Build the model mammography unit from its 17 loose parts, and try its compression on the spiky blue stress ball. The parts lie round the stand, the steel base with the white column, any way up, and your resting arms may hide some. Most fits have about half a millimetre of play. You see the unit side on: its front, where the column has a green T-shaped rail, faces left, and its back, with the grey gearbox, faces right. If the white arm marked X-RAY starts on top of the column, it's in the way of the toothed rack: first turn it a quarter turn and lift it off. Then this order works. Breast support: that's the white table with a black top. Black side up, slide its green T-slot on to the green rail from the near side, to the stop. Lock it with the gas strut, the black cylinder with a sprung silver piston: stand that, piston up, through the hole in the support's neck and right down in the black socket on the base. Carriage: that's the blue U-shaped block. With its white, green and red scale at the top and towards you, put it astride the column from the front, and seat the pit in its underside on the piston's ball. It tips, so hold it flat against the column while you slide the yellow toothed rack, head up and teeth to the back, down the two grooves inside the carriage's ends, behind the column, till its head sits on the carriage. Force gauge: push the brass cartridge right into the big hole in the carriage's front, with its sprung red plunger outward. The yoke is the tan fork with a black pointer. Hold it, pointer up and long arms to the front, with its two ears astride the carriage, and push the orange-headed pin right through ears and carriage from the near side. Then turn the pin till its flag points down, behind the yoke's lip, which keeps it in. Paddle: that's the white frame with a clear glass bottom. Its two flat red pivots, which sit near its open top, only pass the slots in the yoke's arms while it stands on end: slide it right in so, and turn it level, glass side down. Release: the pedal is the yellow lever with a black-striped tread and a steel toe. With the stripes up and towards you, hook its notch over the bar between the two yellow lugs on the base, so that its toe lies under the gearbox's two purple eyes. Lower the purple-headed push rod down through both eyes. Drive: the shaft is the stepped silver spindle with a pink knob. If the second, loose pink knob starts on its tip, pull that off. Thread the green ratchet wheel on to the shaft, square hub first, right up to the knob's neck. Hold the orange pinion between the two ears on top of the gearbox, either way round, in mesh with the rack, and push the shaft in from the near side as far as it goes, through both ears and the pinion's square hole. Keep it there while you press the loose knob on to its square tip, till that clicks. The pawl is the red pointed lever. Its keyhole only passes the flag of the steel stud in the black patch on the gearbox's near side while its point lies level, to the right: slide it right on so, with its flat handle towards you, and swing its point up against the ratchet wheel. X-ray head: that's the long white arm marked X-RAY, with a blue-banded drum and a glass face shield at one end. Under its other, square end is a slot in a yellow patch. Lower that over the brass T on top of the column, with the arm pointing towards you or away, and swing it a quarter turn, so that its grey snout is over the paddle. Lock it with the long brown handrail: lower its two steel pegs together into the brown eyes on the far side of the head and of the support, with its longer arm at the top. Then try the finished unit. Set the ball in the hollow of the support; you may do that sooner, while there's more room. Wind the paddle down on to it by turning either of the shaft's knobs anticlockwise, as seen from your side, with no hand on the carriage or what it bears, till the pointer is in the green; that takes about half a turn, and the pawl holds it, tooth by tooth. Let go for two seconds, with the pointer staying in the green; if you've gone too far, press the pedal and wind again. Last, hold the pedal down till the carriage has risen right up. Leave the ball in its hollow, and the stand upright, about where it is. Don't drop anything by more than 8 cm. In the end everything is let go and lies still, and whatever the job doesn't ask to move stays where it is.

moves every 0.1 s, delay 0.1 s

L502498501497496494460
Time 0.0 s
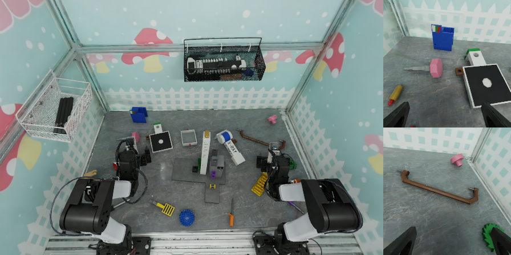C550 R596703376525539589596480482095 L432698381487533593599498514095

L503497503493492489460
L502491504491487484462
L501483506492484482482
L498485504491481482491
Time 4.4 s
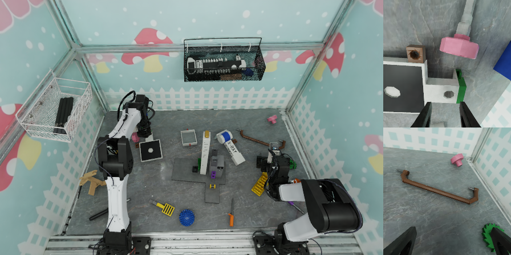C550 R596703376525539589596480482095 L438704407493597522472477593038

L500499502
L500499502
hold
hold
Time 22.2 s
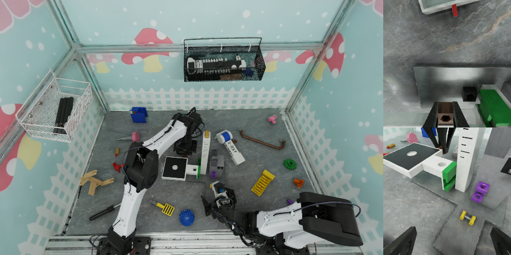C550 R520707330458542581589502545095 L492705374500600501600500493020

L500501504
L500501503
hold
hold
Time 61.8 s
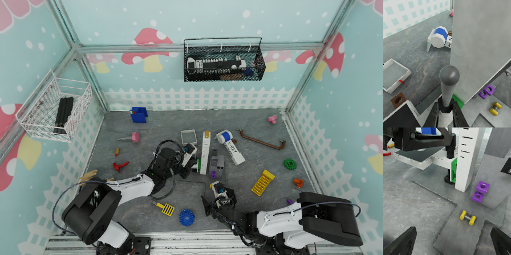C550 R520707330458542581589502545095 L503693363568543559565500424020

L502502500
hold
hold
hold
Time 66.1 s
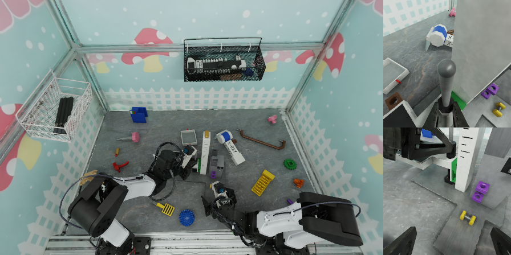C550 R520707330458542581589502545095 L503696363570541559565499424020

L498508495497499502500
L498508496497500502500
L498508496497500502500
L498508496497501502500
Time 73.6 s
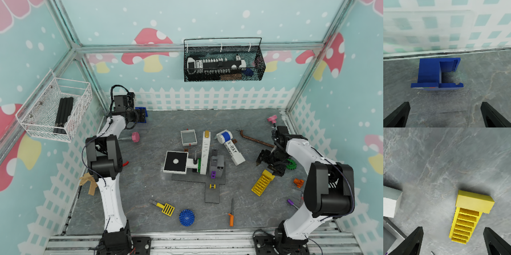C550 R587709358488599505582513444077 L422696437505567575600499494094

R510499491486505504500 L491506497497497501500
R507499489487504504500 L492506498497497501500
R506498488488504504500 L492507497497498501500
R508498492488505504500 L493506498497498501500
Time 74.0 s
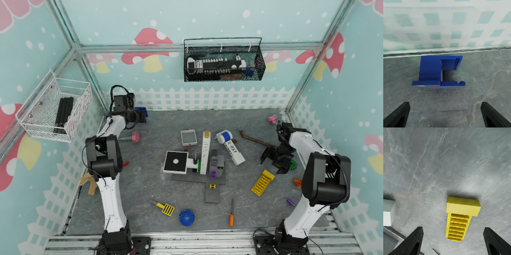C550 R592709360487599496578508438077 L421697436504567574600499495094

R507499492488505504500 L495506499
R505499491489504504500 L498505499
R505499490489504504500 L500504499
R506498490489504504500 L501503499
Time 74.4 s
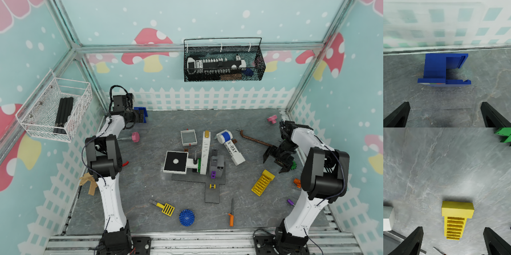C550 R595709361485599491575505435077 L419698436502569572600500497094

R504498491490504504500
R500498490492503503500
R497498488493502503500
R497498489493501503500
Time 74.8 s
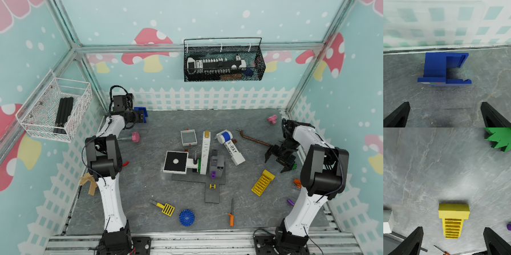C550 R597709361484598488574503433077 L419698436502569572600500497094

R497498489494501503500
R497498490494501503500
R498499491495501503500
R498499494496501502500
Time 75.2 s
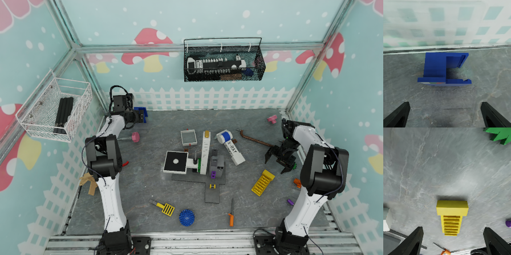C550 R597709360483597485574502432077 L419698436502569572600500497094

R499500497
hold
hold
hold
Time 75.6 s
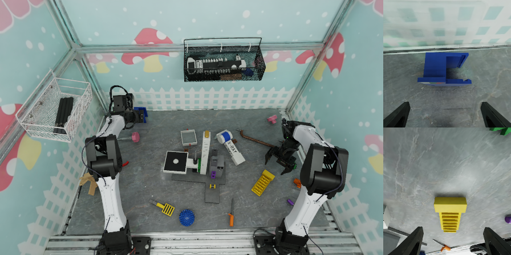C550 R596709358482597482573501432077 L419698436502569572600500497094

hold
hold
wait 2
L503506509
L505512515
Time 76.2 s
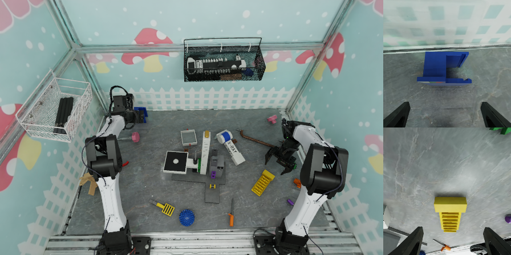C550 R596709358482597482573501432077 L419699436502569572600500497094

L506515520
L504506517
L504497515
L502491515503499501500
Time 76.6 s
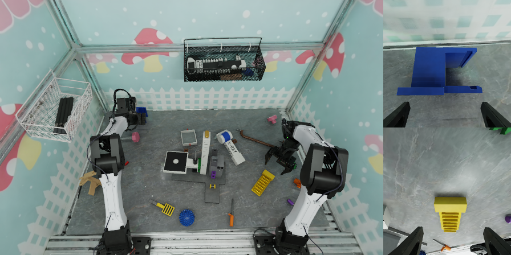C550 R596709358482597482573501432077 L420707439502572570600500497094

L501491515503499500500
L501495513
L501499508
L502500507
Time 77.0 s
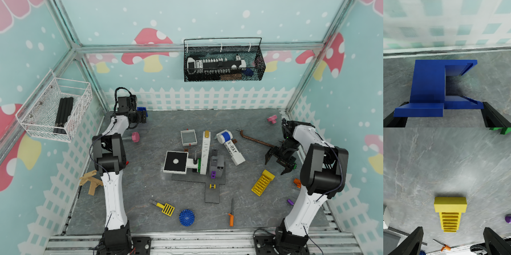C550 R596709358482597482573501432077 L420707443502570572600501497094

L502500507
L502499508
L502497506
L502495503
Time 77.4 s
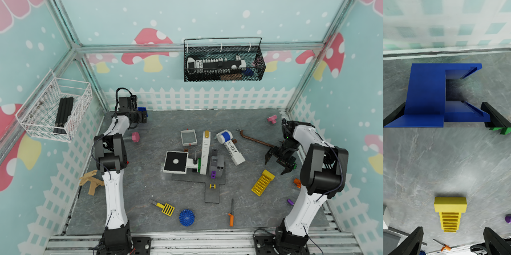C550 R596709358482597482573501432077 L420709445502570572600501497094

L502494501
L502492501
L502492501
L502492501
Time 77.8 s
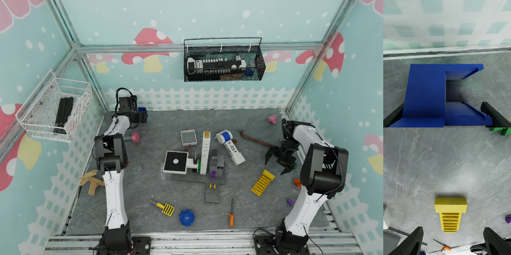C550 R596709358482597482573501432077 L420710446502570572600500497094

L502493501
L501495501
L500498500
hold
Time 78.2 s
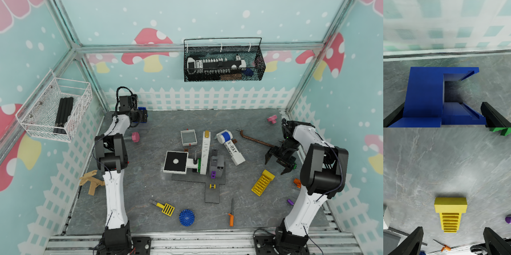C550 R596709358482597482573501432077 L421708446502570572600500497094

hold
L500500500500500501460
L500499500500500501460
L500499500500500500460
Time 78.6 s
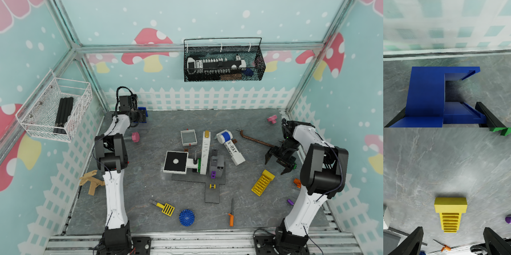C550 R596709358482597482573501432077 L421708446501570571600500498079

L500499500500500500460
L500499500500501500460
L500492500
L501485500
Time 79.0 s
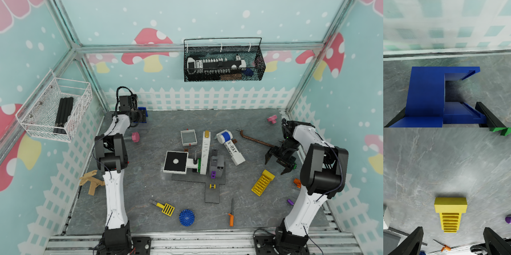C550 R596709358482597482573501432077 L421708446502570571600500498079

L500478500
L499471502
L499472505504500501490
L499475507506500501490
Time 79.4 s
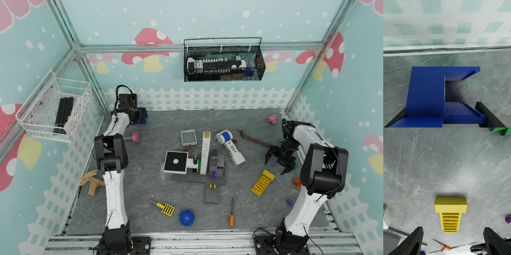C550 R596709358482597482573501432077 L421706444502574568600500498079

L499480507506500501490
L499482507506501501490
L499482507506501501490
L499481508507501501490
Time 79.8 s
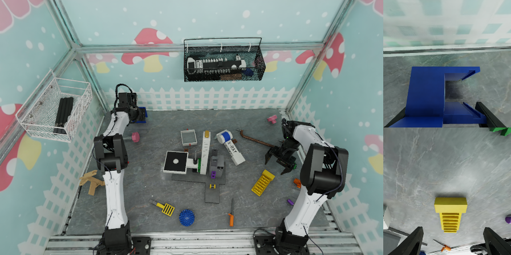C550 R596709358482597482573501432077 L421705444502574567600500498079

L499481508507500501490
L499482508507500501490
L499483507506500501490
L500485505504500501490
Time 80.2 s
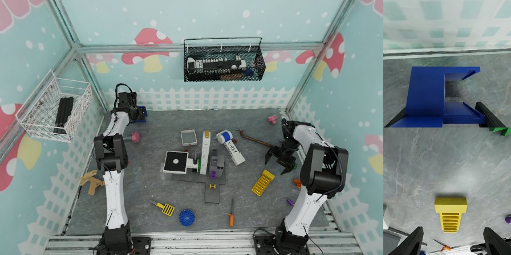C550 R596709358482597482573501432077 L421704445502572569600500498079

L500487502503500500490
L500488501
L500490501
L500490500
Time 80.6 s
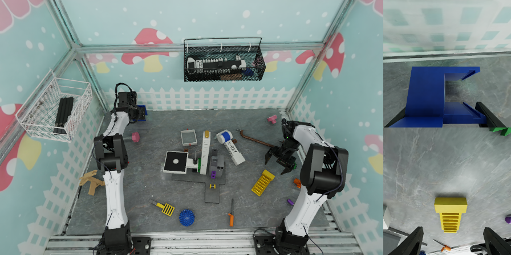C550 R596709358482597482573501432077 L421703446501571570600500498079

L500491500
L500493500
L500496500
hold
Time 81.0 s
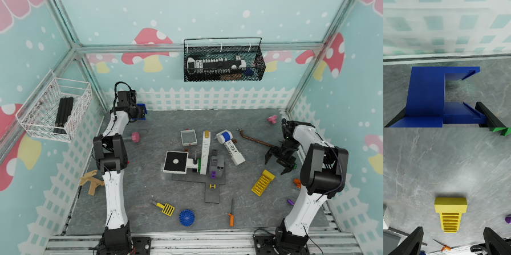C550 R596709358482597482573501432077 L421701446501570571600500498079

L500503500
L500503500
L500503500
L500503500
L500503500
L500503500
L500502500
L500503500
L500503500
L500504499
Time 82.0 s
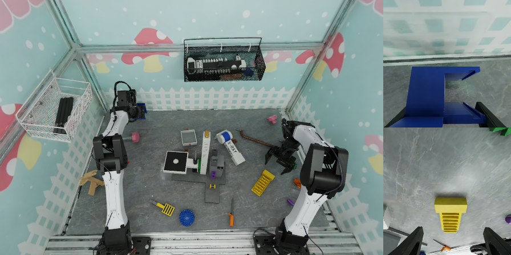C550 R596709358482597482573501432077 L420700446501569572600500498079

L500504499
L500504499
L511502489
L522501479500498500490
L531500470500497500490
L535491470502496499490
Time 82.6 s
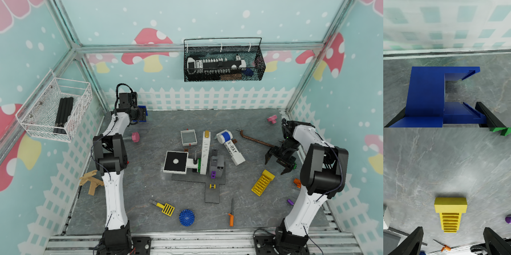C550 R596709358482597482573501432077 L423703441500572569600501499079

L533483475505496499490
L527483476506494499490
L524489474505493500490
L523494472503492500490
